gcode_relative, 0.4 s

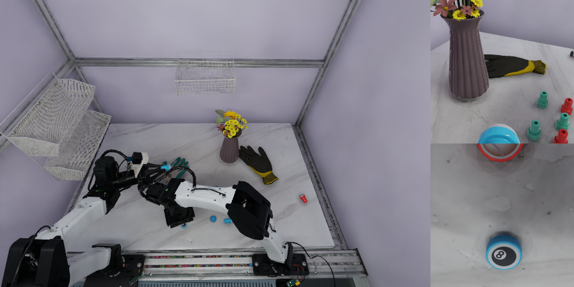R 139 69 63, -3 0 -100, 33 -94 -1, 39. L 280 142 221, 40 -91 -13, -91 -40 0, 17. Camera -128 -52 866, 64 -1 -77, -1 -100 1

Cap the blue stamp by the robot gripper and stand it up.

T1 G91 G1 X0.0 Y0.9 Z-0.1 A0.1 B-0.1 C0.0 S39.2
T2 G91 G1 X0.0 Y-0.1 Z0.1 A0.0 B0.0 C0.0 S0.0
